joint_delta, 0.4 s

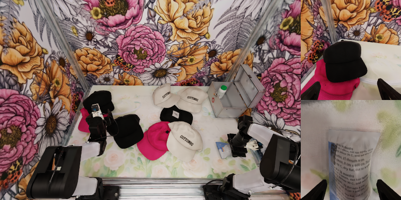R joints -24 89 45 -45 8 75, 212 -424 29, -2 -13 -99, -99 16 0, 80. L joints -1 84 21 50 -18 -3, 387 350 147, 93 29 -22, 30 -95 -2, 93. Camera -61 58 795, 64 -1 -76, -1 -100 0

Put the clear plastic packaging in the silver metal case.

R495521489536498492501
